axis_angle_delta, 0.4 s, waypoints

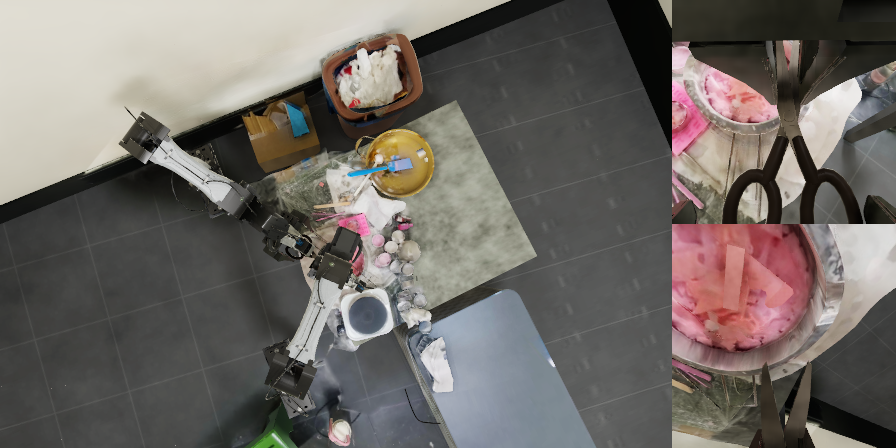R 219 -40 122, -14 15 -98, -82 -58 3, 17. L 181 27 132, 36 -59 -72, -83 -56 4, 91. Camera 253 -49 1489, 3 7 -100, 92 -38 0

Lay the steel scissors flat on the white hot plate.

right position: 0.3 -0.3 0.2; rotation: 0.20 -0.05 -0.98 1.4; gripper: 0.0
left position: 0.0 -0.1 0.4; rotation: -0.70 -0.64 -0.32 0.8; gripper: 9.2
